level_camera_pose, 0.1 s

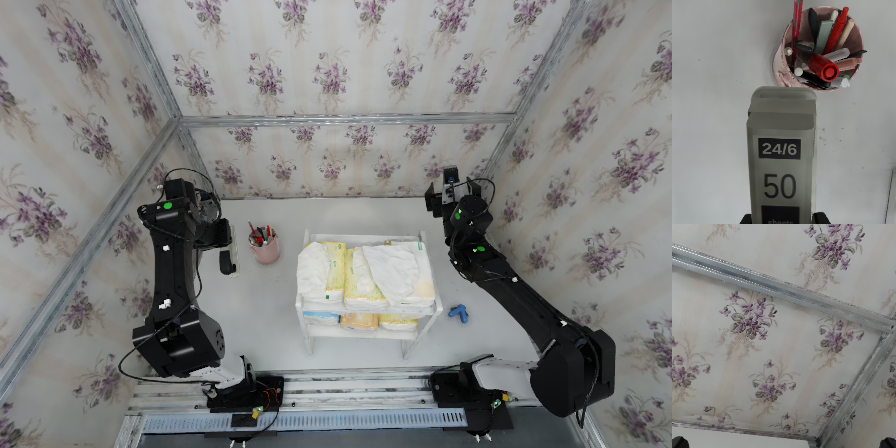R 314 496 561, 16 -3 99, 92 -35 -16, 86. L -308 617 456, 10 89 43, 98 -17 10, 25. Camera 876, 1 77 64, 100 -1 0
R578624390516497599592465484086 L423654364510589543598483510025

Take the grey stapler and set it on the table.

R569608381520498598585450482080 L433631368521573565588457519000
